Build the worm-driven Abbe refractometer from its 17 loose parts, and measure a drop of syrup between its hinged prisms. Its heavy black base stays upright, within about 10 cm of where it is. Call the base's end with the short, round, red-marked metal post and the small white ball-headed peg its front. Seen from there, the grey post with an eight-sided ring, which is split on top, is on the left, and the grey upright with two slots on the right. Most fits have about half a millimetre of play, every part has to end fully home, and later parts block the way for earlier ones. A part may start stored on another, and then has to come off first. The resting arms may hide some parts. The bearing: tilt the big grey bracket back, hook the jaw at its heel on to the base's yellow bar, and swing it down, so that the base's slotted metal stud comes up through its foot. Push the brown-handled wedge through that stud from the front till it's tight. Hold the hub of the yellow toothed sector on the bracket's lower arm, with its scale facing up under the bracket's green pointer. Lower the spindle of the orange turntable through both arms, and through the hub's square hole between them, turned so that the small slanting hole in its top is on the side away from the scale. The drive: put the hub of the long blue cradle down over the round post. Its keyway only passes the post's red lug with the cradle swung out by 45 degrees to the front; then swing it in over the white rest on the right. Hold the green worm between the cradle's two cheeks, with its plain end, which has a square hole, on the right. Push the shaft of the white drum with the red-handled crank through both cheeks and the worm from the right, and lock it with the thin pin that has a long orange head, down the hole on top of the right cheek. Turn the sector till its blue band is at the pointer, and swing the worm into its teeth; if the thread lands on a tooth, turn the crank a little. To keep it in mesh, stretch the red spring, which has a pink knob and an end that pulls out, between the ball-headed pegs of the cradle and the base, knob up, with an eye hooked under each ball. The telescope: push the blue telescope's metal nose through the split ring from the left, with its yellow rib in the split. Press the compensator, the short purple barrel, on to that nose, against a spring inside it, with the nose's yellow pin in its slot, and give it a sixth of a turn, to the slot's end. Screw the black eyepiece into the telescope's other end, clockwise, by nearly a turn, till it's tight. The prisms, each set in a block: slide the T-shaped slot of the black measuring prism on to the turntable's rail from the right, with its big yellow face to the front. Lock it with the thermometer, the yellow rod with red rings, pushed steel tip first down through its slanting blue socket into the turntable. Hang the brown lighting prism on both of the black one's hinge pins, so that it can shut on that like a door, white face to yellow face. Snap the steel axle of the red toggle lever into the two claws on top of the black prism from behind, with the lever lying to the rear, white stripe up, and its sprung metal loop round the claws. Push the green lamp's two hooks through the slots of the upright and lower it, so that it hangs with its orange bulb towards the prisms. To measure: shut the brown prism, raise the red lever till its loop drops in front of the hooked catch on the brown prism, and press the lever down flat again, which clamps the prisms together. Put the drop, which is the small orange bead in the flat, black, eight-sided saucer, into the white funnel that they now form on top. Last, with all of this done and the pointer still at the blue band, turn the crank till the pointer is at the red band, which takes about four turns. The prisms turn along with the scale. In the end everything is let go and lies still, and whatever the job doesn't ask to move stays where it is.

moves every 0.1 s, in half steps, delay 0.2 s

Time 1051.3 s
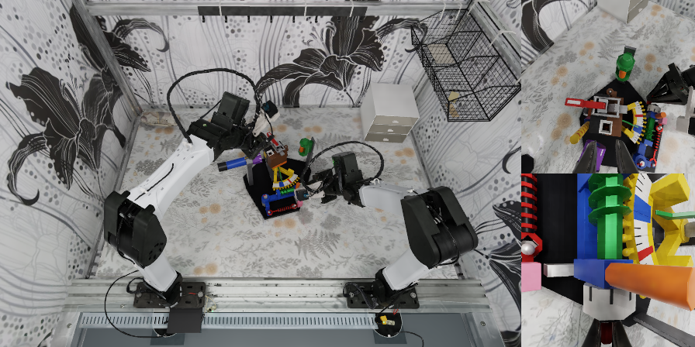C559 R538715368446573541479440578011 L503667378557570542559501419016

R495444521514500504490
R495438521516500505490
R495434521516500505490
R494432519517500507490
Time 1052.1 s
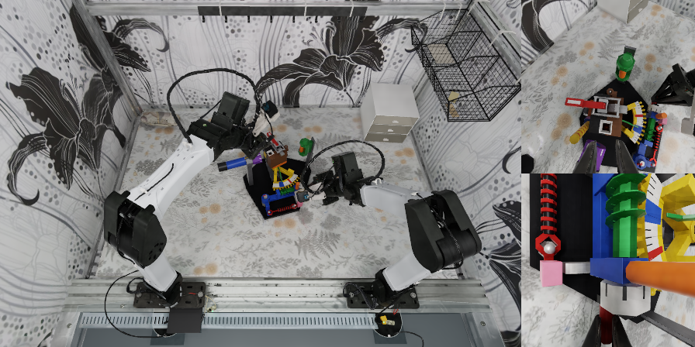C559 R539715364448577538477445580011 L503667378557570542559501419015

R490426519525500512490
R492428523525500512490
R493432524525500512490
R492438523525500512490
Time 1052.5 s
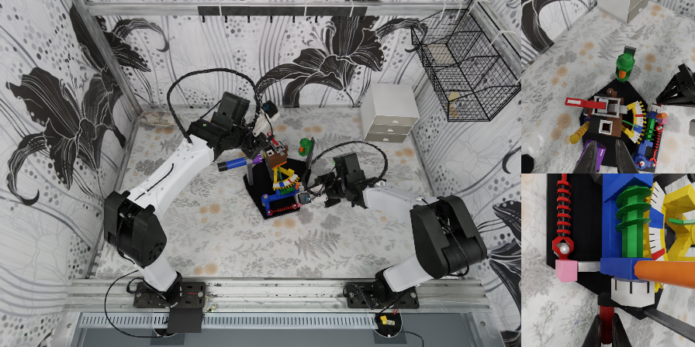C559 R540713361448577537477445581011 L503667378557570542559501419015

R493444520522500511490
R494450519522500511490
R495456516519500510490
R496462514518500508490
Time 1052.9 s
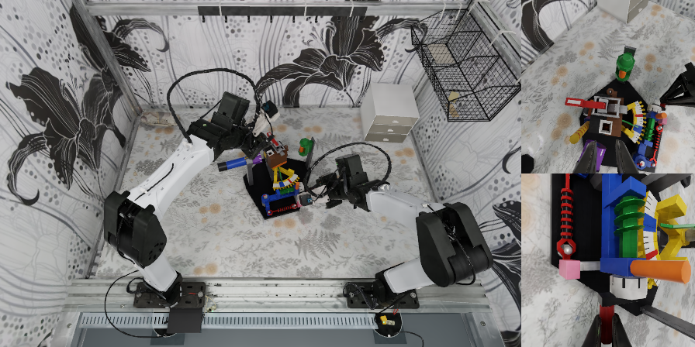C559 R540711360447575539477443579011 L503667378557570542559501419015

R496468509515500508490
R498472508515500508490
R498478505513500507490
R499482503512500505490
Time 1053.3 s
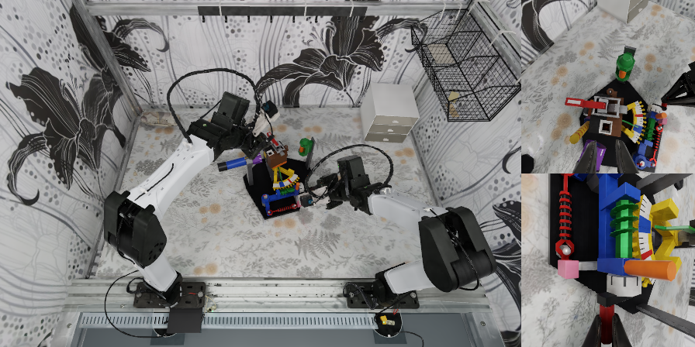C559 R540710360446573542479440577011 L503667378557570542559501419015

R498486501509500504490
R500490500509500504490
R500494500506498503490
R500496500505498502490
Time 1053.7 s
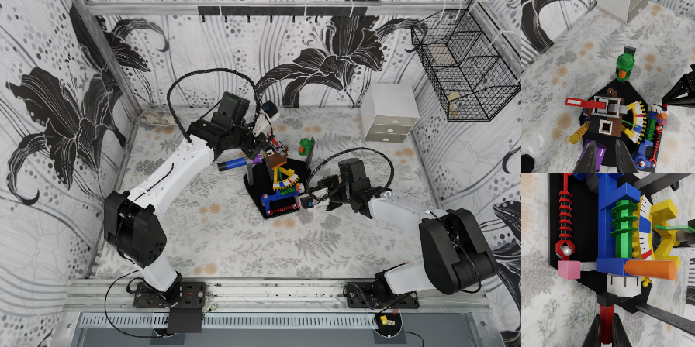C559 R540711360445571544480438576011 L503667378557570542559501419015

R500500500
R500504500
R499508503
R499510503
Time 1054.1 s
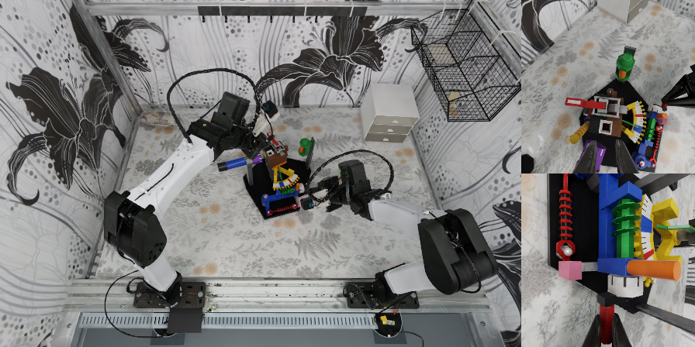C559 R540711360445570545481437575011 L503667378557570542559501419015

R498514505
R499514507
R500514509
R500512509
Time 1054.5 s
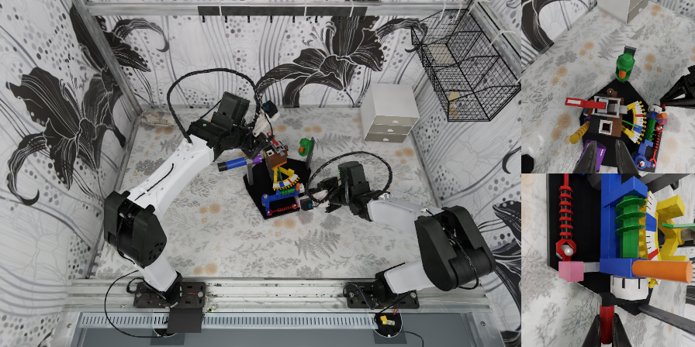C559 R540713360445570545481437575011 L503667378557570542559501419015

R499512510
R499512510
R498510513
R500510513
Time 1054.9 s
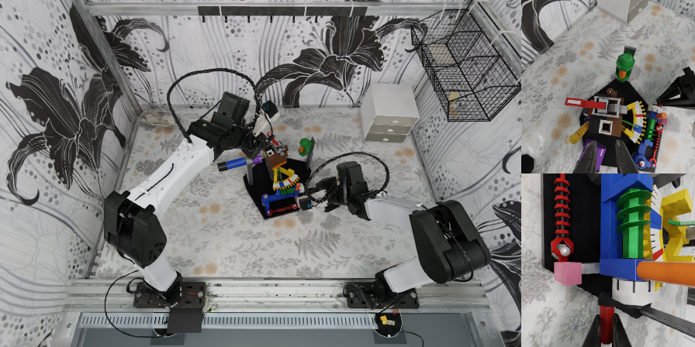C559 R540715362445570546481436574011 L503667378557570542559501419015

R500508509
R500506504
R501504502
R503504501
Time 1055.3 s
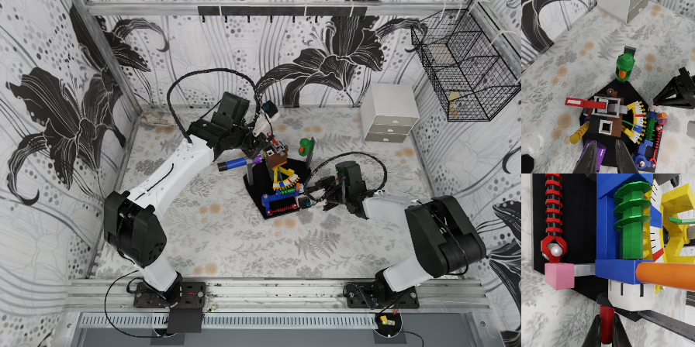C559 R539716363444569546481435574011 L503667378557570542559501419015

R504504503
R503504501
R503504501
R501504502
R501504502
R503504501
R503504501
R503504501
R503504501
R499506503499500498490
R498508505
R499508510
R500508516
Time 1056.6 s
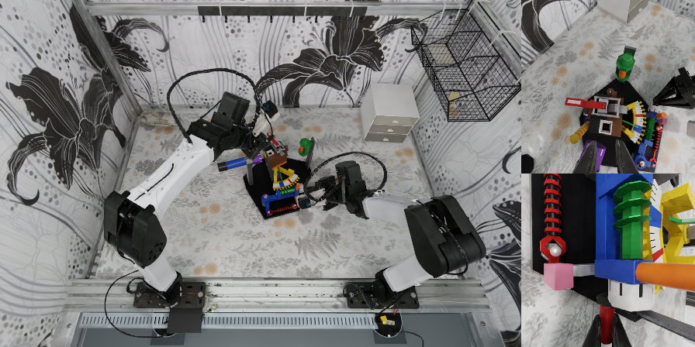C559 R539716363444569547481435574011 L503667378557570542559501419015

R500506516
R501504518
R500502516
R499500519
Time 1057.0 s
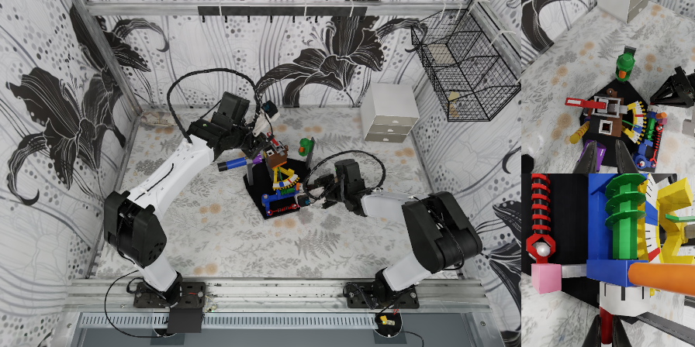C559 R538716366444568547481434573011 L503667378557570542559501419015

R499498519
R500494521
R501496518
R500496516
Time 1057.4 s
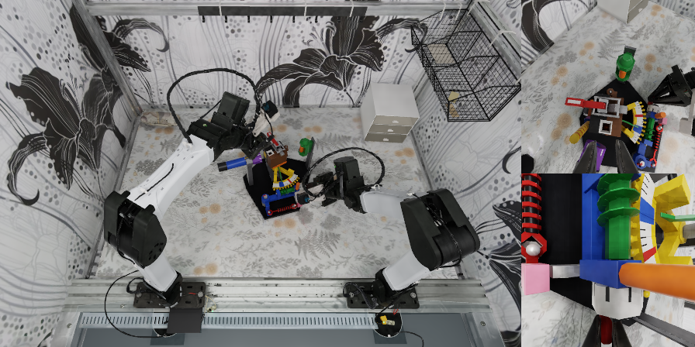C559 R538716367444569545481436574011 L503667378557570542559501419015

R501496515
R501496515
R500496516
R501496515
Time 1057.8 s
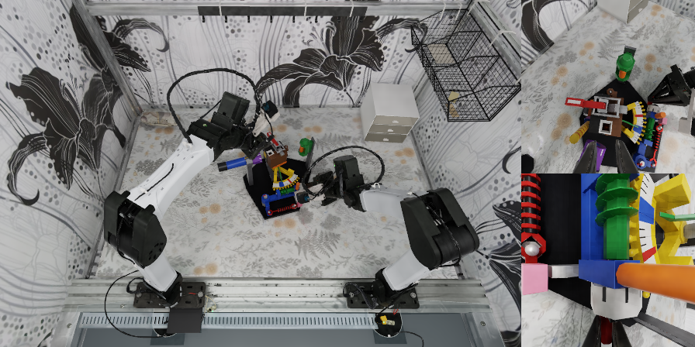C559 R538716367444570545480437575011 L503667378557570542559501419015

R501496515
R500496516
R500496516
R501496515
R500496516
R500496516
R501496515
R497492520
R496488525501500497490
R495484528
R495480528
R496478525
R496472525507500501490
R496468525510500501490
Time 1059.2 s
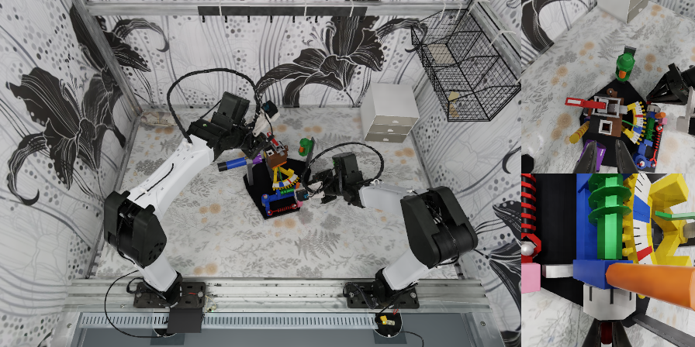C559 R538715368445572542479439577011 L503667378557570542559501419015

R496462525510500501490
R496456525512500500490
R496452525513500502490
R496452525514500504490
